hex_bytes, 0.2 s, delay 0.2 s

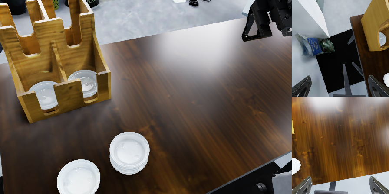R 269 259 419, -11 89 44, 96 -2 28, 93. L -421 240 280, -13 87 47, 98 3 21, 93. Camera 554, 7 75 66, 99 -10 0

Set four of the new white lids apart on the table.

7E674088886A7D5645000800800800800800800000
